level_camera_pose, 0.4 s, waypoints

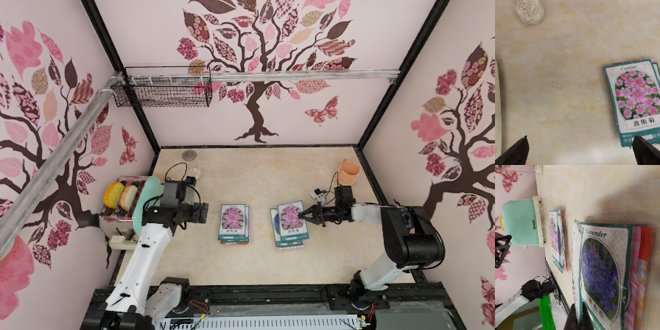R 215 811 414, -90 41 14, 41 91 -2, 3. L -202 712 394, 10 82 56, 99 -1 -17, 91. Camera 881, 0 76 65, 100 1 0
R554703354410541514541591498003 L449678348510582556599499483091

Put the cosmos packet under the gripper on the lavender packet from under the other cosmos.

R554703354410541513541591498000 L449679348510583555599499484092
